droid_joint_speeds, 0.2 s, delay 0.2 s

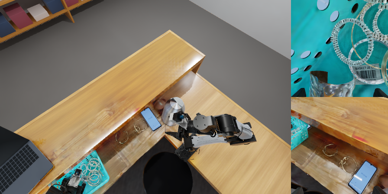R joints 50 44 86 -74 15 9, 146 -204 386, 72 47 -52, 54 -84 -1, 79. L joints 19 85 45 -28 22 75, 316 353 62, 46 -23 -86, -80 -53 -29, 80. Camera 68 21 1092, 34 -30 -89, -67 -75 0

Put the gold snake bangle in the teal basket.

[0.00, 0.00, 0.00, 0.00, 0.00, 0.00, 0.16, -0.14, -0.41, 0.12, -0.47, -0.10, -0.33, 0.14]
